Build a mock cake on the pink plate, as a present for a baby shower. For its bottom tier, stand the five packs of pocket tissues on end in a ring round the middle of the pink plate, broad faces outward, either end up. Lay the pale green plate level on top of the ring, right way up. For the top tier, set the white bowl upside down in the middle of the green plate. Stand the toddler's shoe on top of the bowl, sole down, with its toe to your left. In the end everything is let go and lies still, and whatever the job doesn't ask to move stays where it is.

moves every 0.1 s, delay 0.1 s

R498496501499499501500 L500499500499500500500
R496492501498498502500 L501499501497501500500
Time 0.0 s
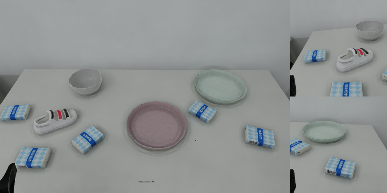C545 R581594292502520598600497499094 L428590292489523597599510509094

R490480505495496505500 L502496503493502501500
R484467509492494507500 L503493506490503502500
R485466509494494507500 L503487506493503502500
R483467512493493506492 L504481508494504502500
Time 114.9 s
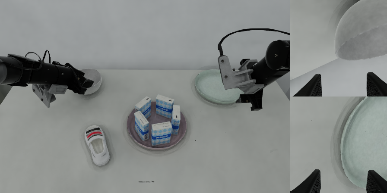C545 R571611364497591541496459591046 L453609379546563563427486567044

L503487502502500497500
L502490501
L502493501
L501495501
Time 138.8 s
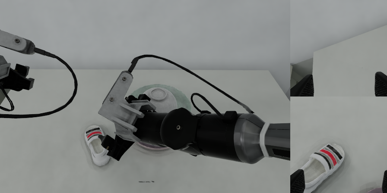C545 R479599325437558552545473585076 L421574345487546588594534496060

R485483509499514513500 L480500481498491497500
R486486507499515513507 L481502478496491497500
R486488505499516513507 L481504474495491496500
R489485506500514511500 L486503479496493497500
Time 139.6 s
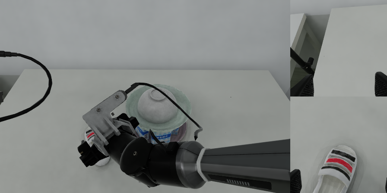C545 R471612325450557565576492565082 L411578325474561574597515521060

R495490498500513508507 L498507481497496495500
R495490499500513508500 L498507480497497495500
R496483501502509507500 L497505489
R496481500503507506500 L499504493498500499500
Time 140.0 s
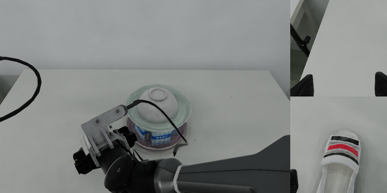C545 R471619323459559569585497553089 L412580317476567570596506526060

R496480500503506506500 L499504494499500500500
R496480500503506505500 L499504494499499499500
R495479499503505505500 L498504495499500500500
R495478500504504505500 L498503497499500501500
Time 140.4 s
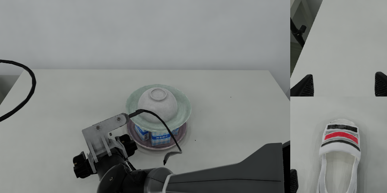C545 R472623322464561571589499546089 L414581313479570568596500529060

R495477501504503505500 L497503498499500501500
R495474502505502505500 L496503500
R495474502505502505500 L496503500499500502500
R495475502505502505500 L497504499499500501500
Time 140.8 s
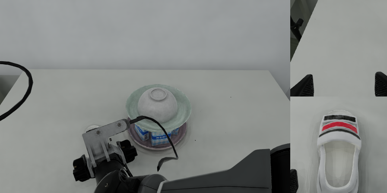C545 R472625321468561572591499541089 L415582311481572567596498529060

R494474502505501504500 L496503501
R494472503505500504500 L495503503500501503500
R493470504505499504500 L494502504500501504500
R493469505505498504500 L494501505500501505500
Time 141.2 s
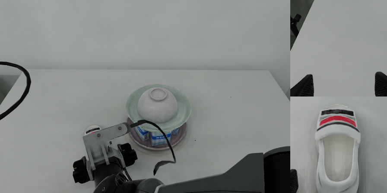C545 R472626320470562573592500538089 L416582310483572567595495530060

R493469505506497504500 L493501505500501505500
R493469504506497504500 L493501505500501505500
R494472504505498504500 L494501505500501504500
R496478503504498503500 L495501505500501503500
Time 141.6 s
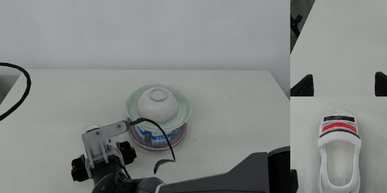C545 R471622321468559574592501539089 L415582310481572567595497530060

R497487502503499502500 L497501503
R498495501 L498500502
R500499500
hold
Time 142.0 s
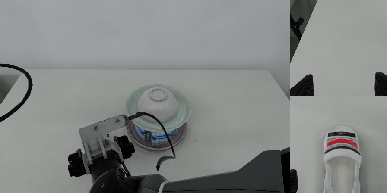C545 R471619321466557575591501541089 L414582311481572567596499529060

hold
hold
R500502501
R499503503
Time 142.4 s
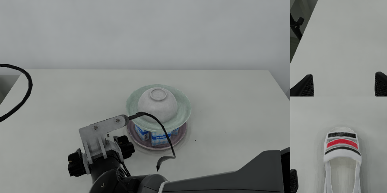C545 R470619321466557575591501541089 L414583311481572567596499529060

R496507509
R493512514
R490518521
R490523526
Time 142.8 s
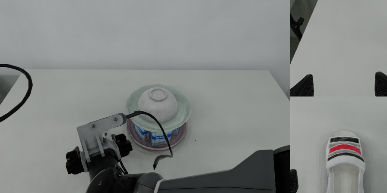C545 R468620325466556576591502540089 L414583311481572567596499529060

R490523525
R491521522
R493517517
R494513513
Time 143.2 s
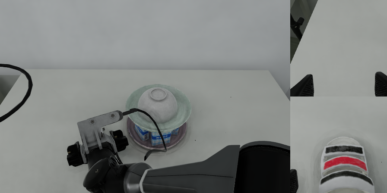C545 R466626332466556575592502539089 L414583311481572567596499529060

R496508508
R497505505
R497504503
R498503503
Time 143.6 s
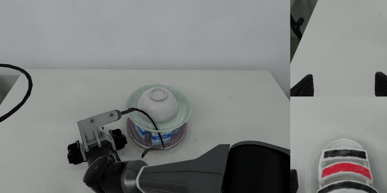C545 R465628333466556575592502540089 L414583311481572567596499529060

R499503502
R499503502
R499503502499499500460
R500502502499499500460
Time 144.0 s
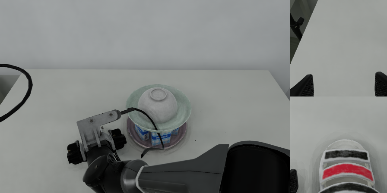C545 R464628334466557575592502540075 L414583311481572567596499529060

R500501501500499500460
R500500500500500500472
R501497499500500500478
R502494498500500500478
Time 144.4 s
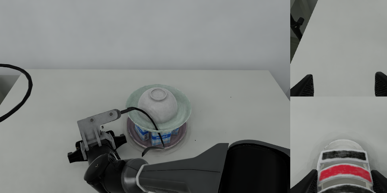C545 R464628334466557575591502541051 L414583311481572567596499529060

R504482496500500500478
R506470494500499501490
R499456498501496506490
R490447502502494511490
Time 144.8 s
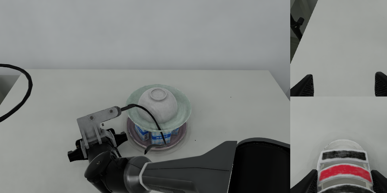C545 R465622333464556574590502543051 L414583311481572567596499529060

R482442508503490515490
R476438512504487516490
R474431512505484517490
R475425510505482517490
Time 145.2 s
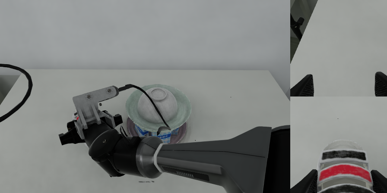C545 R458606338447547570583513554051 L414583311481572567596499529060

R482421506505481516490
R487418504505480514490
R499418501504480509490
R509419500504481506490
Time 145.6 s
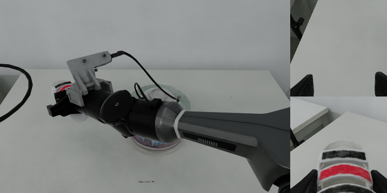C545 R453584341426536557566520573051 L414583311481572567596499529060

R524426501503484499490
R536433502501488495490
R542449504500495492490
R543460505499500492490
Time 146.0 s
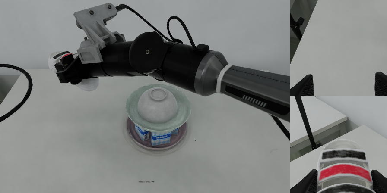C545 R463566342421542544552511584051 L414583311481572567596499529060

R539467506499502494490
R537480508498502494490
R536490510498501494490
R529494508498501496490
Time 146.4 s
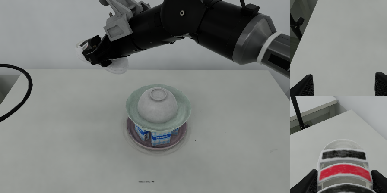C545 R478563345429555543554503584051 L414583311481572567596499529060

R523504507499497497490
R518512506499493498490
R516519505498490499490
R515524503497488501490
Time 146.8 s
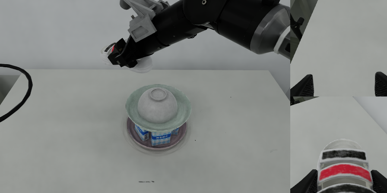C545 R489568348433564539547496588051 L414583311481572567596499529060

R515528502496486502490
R512528502495487503490
R511525500496486506490
R509520499496487509490
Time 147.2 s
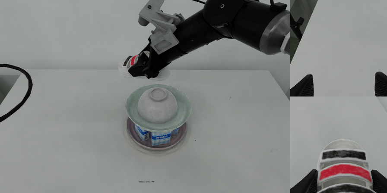C545 R497578350432568527532494595051 L414583311481572567596499529060

R507515497497488510490
R502510497496491511490
R499505496496493512490
R497502495496494513490
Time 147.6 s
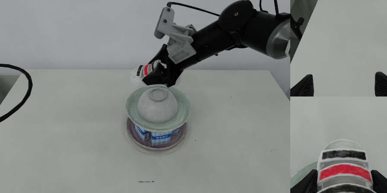C545 R503584351428567520520492598051 L414583311481572567596499529060

R496501495496494513490
R495499495496495513490
R494499495495496513490
R494498494494496513490
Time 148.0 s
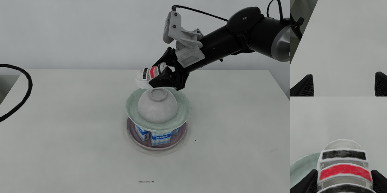C545 R506585352425564517513489599051 L414583311481572567596499529060

R493497494494497513490
R493496494494497514490
R490495493494498513490
R488493493493499512490
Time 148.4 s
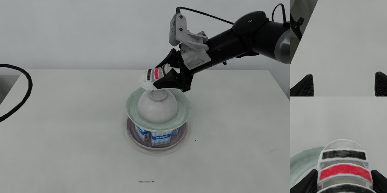C545 R509587352423562516510487599051 L414583311481572567596499529060

R486493493493500512490
R486492493492500512490
R486492493492500512490
R486492494492500511490
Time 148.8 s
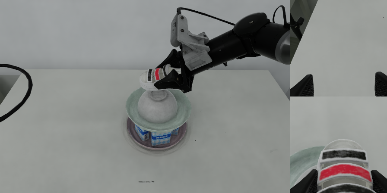C545 R508587352422561515509488599051 L414583311481572567596499529060

R488492495493501510490
R490492497495501509490
R492491498497501507490
R494493499498501505490
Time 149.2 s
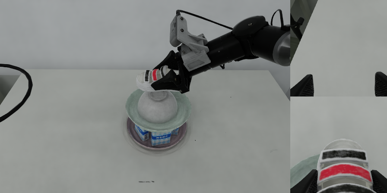C545 R506586351419557512510493599051 L414583311481572567596499529060

R497496499499501503490
R498498499
hold
hold
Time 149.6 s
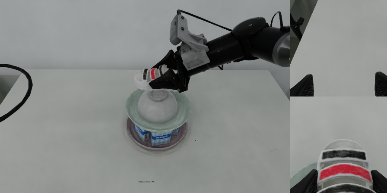C545 R505586351417555512511495599051 L414583311481572567596499529060

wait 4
R500500500
R500502500499500500490
R501508500498500500490
R501514500496500499490
R501519501495500499490
R501522501494500498490
R501520500495500498490
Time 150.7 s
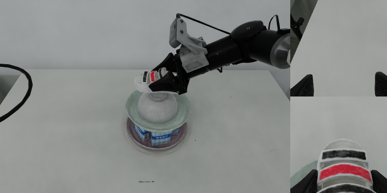C545 R505589351418556510511498599051 L414583311481572567596499529060

R501516500496500499490
R501512500
R501510500
R501508501
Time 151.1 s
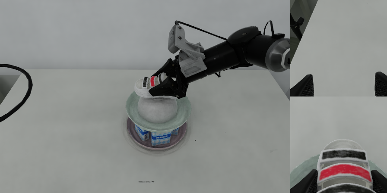C545 R505592350418557509511501599051 L414583311481572567596499529060

R501507501
R501507501498500499490
R501507501
R501506501
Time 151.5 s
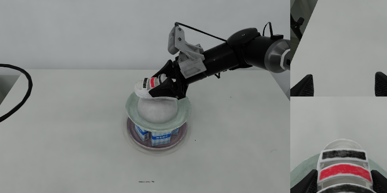C545 R505593350418557509512502599051 L414583311481572567596499529060

R501505501
R501504501499499499540
R501504501499499499540
R501503500500499500534
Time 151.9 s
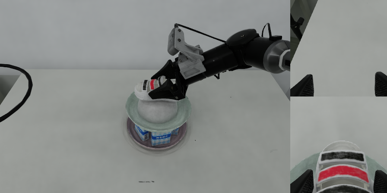C545 R505594351418557509512502599079 L414583311481572567596499529060

R501503499500499499514
R501502499
R501502499
R502499499
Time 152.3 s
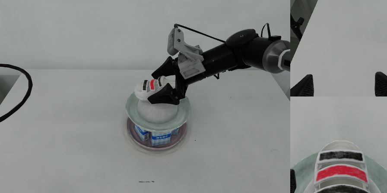C545 R505594351418557508511502599093 L414583311481572567596499529060

R504496499
R510486499
R515477499
R521468498
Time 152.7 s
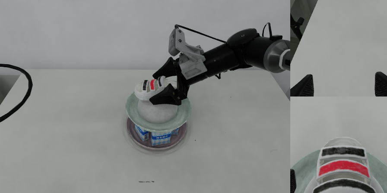C545 R508593350419558507511504599093 L414583311481572567596499529060

R523461497502502501500
R526460497504504501500
R528460498505506500500
R528464497505507500500
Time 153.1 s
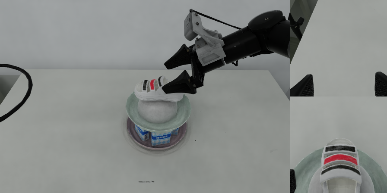C545 R516581350419557511513500599093 L414583311481572567596499529060

R528468497505508500500
R520479497504507500500
R514488498502505500500
R507496500500503500500
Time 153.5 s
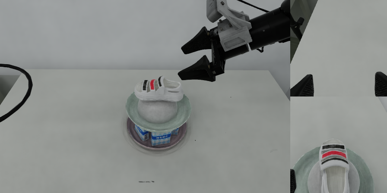C545 R523572349420556518519495598093 L414583311481572567596499529060

R504499502
R502501502
R501500502
R501500503
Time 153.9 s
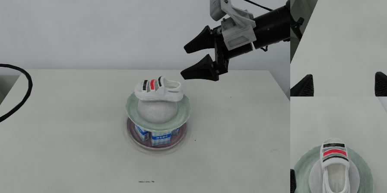C545 R524572348420557518519496598093 L414583311481572567596499529060

R501500503
R501500503
R501500502
hold
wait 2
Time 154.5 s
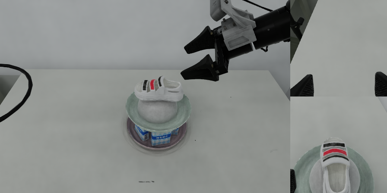C545 R524572348420557519520496598093 L414583311481572567596499529060

hold
hold
hold
hold
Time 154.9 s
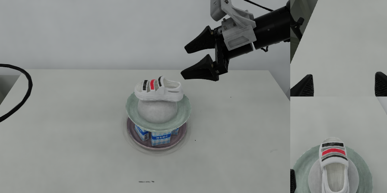C545 R524572349420557519520496598093 L414583311481572567596499529060

hold
hold
hold
hold
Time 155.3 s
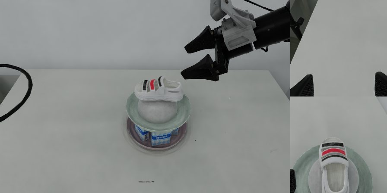C545 R524572349420557519520496598093 L414583311481572567596499529060

hold
hold
hold
hold
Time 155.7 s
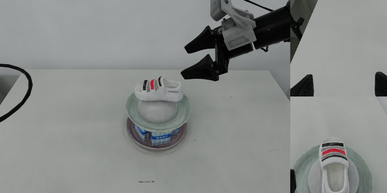C545 R524572349420557519520496598093 L414583311481572567596499529060

hold
hold
hold
hold
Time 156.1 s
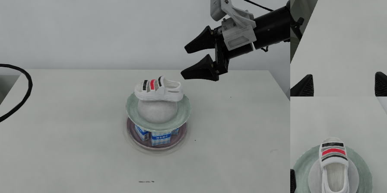C545 R524572349420557519520496598093 L414583311481572567596499529060

done
